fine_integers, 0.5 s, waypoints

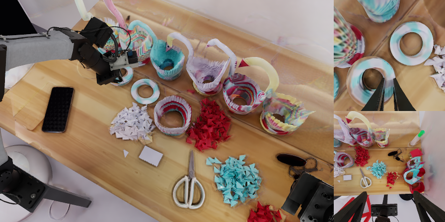R 275 -360 320, 46 -1 -89, -3 -100 0, 92. L 441 220 30, 26 -32 -91, -77 -64 1, 18. Camera 112 -144 778, 36 20 -91, 48 -88 0
27460,-35976,31965,30491,-420,7356,9220,44143,22026,2959,26322,-12223,5584,1776

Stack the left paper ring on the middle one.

27462,-35972,31975,30490,-421,7363,9220,44106,22002,2924,26317,-12230,5558,5840
